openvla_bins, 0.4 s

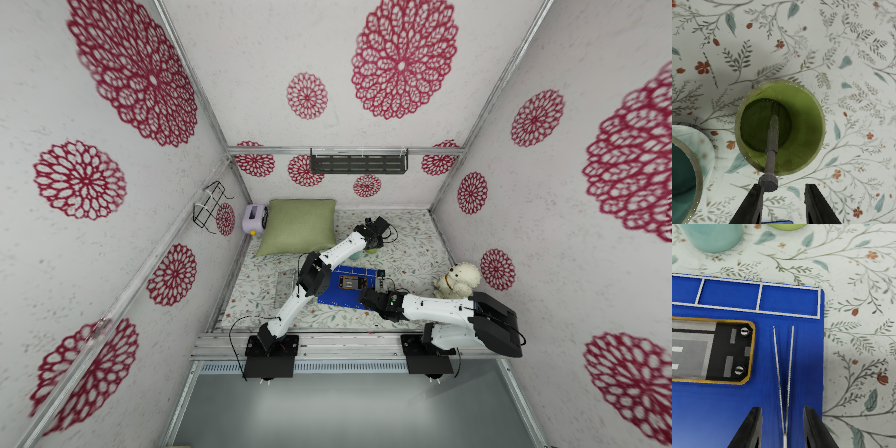R 180 295 832, 3 -2 100, 100 2 -3, 28. L 186 97 944, 27 20 94, 95 -18 -24, 30. Camera 887, 1 -66 -75

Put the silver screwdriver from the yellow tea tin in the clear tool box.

128 128 128 128 128 128 78 127 128 128 128 128 127 84
